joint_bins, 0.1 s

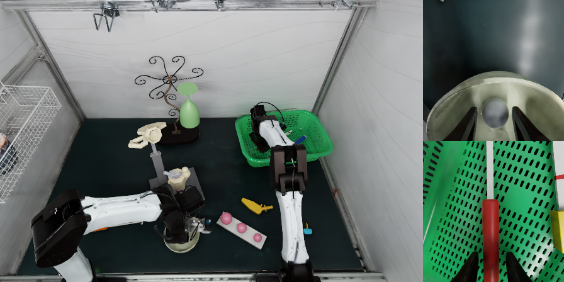R joints 5 143 123 -51 15 64, 557 -301 26, 32 -24 -92, -85 -50 -17, 35. L joints -59 99 62 -48 3 31, 157 34 41, 0 -10 -99, -100 -1 0, 46. Camera -140 -65 878, 65 0 -76, -1 -100 0

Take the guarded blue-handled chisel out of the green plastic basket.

129 127 126 128 129 128 94 129 125 127 126 128 128 126
